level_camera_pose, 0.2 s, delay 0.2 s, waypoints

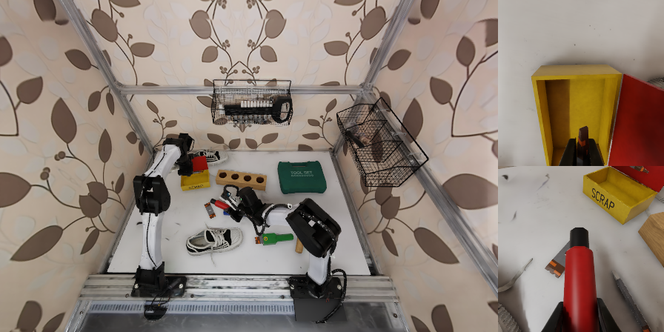R -110 835 435, -73 57 37, 45 -2 90, 29. L -327 819 624, -8 99 13, -17 -15 97, 8. Camera 912, -1 77 63, 100 1 0
R473709359427557537545498590029 L418705406492599513483485597008

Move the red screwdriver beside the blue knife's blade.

R473709359427557537544499590000 L418706405492599512483487598000
